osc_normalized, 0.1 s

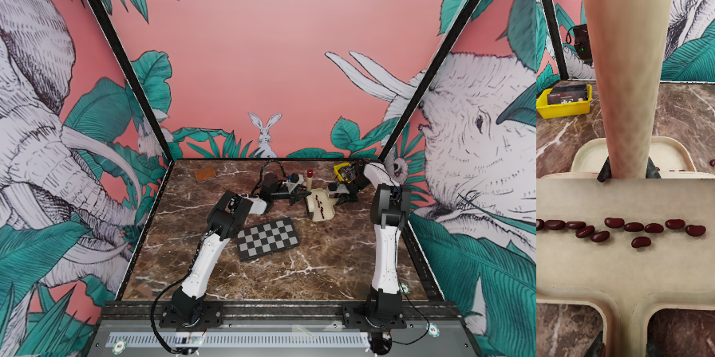R 463 -275 21, -8 49 -87, 99 13 -1, 25. L 451 -125 115, 11 -99 -3, -99 -11 0, 20. Camera -119 53 874, 65 0 -76, 0 -100 0

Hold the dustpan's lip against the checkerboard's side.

[0.000, -0.002, -0.001, 0.000, 0.000, 0.000, 1.00, 0.007, -0.037, 0.009, 0.029, 0.000, -0.008, 1.00]
